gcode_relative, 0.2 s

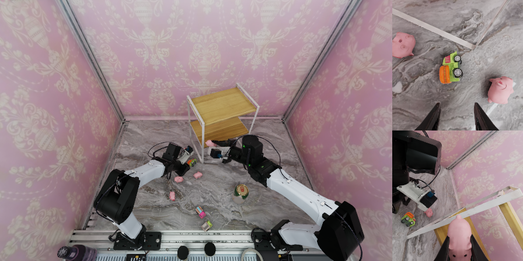R 332 -30 280, 59 76 -26, 61 -21 76, 24. L 341 108 55, 38 -41 -83, -69 -72 4, 43. Camera -101 42 906, 63 1 -77, 0 -100 -1

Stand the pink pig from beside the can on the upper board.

T1 G91 G1 X14.2 Y-21.1 Z21.5 A3.8 B6.8 C-9.5 S0.0
T2 G91 G1 X0.3 Y-0.5 Z-0.6 A0.2 B-0.2 C0.2 S43.6
